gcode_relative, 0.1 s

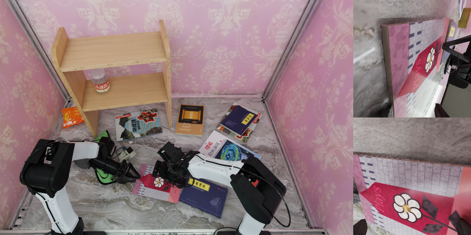R 228 -6 42, 14 40 -91, -19 -89 -42, 91. L 234 118 29, -22 -83 -52, -6 -52 85, 45. Camera -121 -53 877, 63 0 -78, 0 -100 0

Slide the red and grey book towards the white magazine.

T1 G91 G1 X-1.5 Y-4.6 Z1.8 A-1.6 B0.4 C-0.5 S91.2
T2 G91 G1 X-0.4 Y0.8 Z0.1 A0.3 B0.1 C-0.1 S46.0
